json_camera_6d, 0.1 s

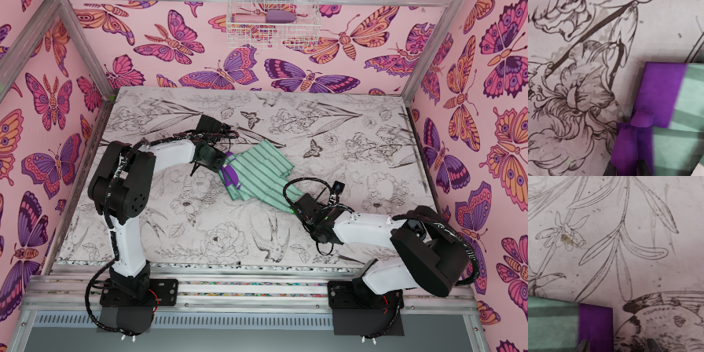R 195 108 990, 28 -17 95, 91 36 -20, 31. L -164 -53 1077, 9 8 99, 86 50 -12, 11. Camera 926, 2 -52 -86
{"right": {"position": [0.195, 0.108, 0.990], "rotation": [0.302, -0.919, -0.253, 0.912, 0.356, -0.204], "gripper": 0.031}, "left": {"position": [-0.164, -0.053, 1.077], "rotation": [0.503, -0.864, 0.025, 0.860, 0.497, -0.119], "gripper": 0.011}}

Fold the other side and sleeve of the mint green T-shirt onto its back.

{"right": {"position": [0.194, 0.097, 0.964], "rotation": [0.313, -0.925, -0.217, 0.912, 0.356, -0.202], "gripper": 0.032}, "left": {"position": [-0.164, -0.053, 1.077], "rotation": [0.504, -0.863, 0.027, 0.859, 0.498, -0.119], "gripper": 0.000}}
